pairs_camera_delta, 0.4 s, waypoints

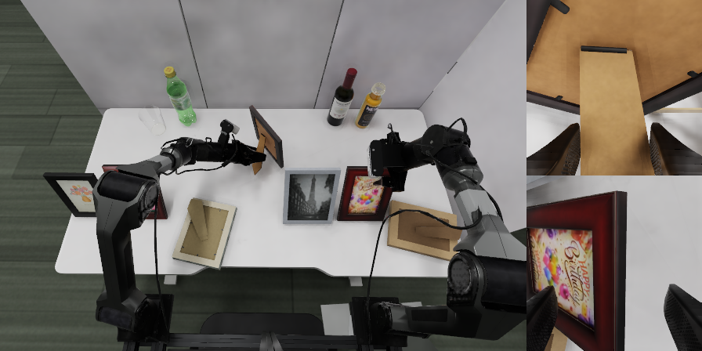R 302 -19 743, -19 21 96, 0 -98 22, 73. L -17 -66 872, 86 2 51, 46 39 -80, 46. Camera 848, -1 -44 -90

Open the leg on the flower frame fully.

R: position x=+0 y=+0 z=+0 rotation rx=+0.0 ry=+0.0 rz=+0.1 grip=+1 | L: position x=+1 y=-2 z=-1 rotation rx=-1.1 ry=+1.6 rz=-1.4 grip=-45
